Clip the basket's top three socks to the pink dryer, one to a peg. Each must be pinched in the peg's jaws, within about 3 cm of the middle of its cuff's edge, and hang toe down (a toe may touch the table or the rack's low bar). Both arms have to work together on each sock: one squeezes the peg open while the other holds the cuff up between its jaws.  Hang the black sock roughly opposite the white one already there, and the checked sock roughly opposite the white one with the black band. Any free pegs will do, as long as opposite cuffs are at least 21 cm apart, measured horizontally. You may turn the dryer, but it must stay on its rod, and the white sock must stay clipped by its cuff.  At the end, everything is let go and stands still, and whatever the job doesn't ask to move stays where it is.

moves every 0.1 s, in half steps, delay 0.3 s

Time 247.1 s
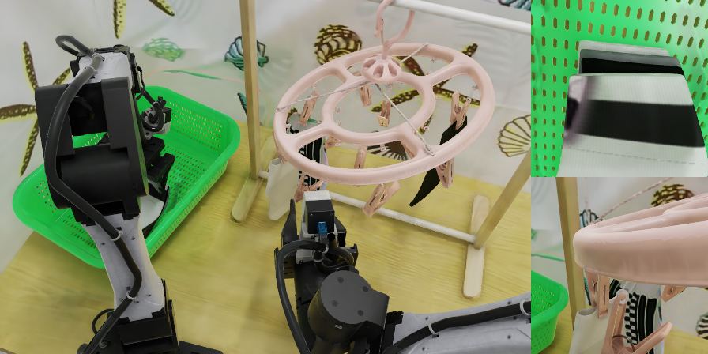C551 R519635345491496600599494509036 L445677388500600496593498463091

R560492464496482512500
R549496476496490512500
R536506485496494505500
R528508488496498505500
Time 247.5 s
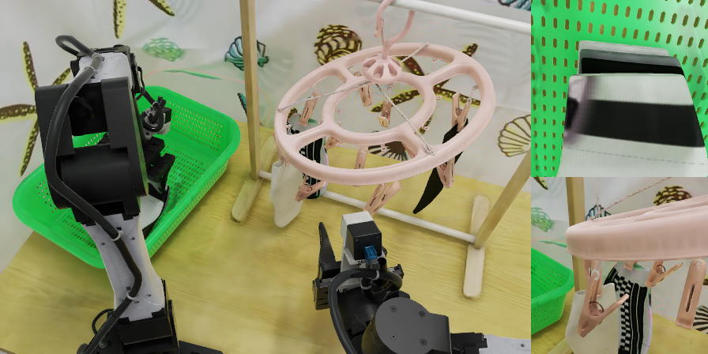C551 R530630336482498598598497518036 L445677388500600496593498463091

R525502490497500507500
R520502491496500505500
R520498494497502507500
R520492494500502510500
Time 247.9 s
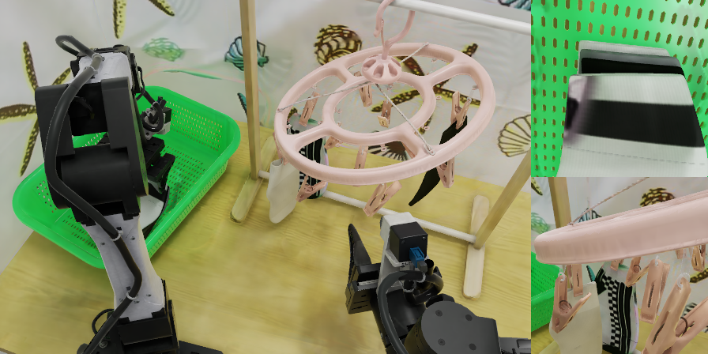C551 R536630335480499598598497520036 L445677388500600496593498463091

R520486494500504510500
R521490495497504507500
R518490495499504506500
R514488495500504510500
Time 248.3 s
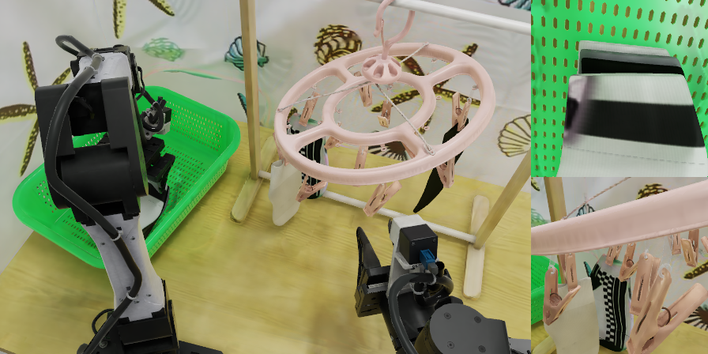C551 R538630334480500598598497520036 L445677388500600496593498463091

R509492496500502510500
R507494495498502508500
R507494495498502508500
R505494497500502507500
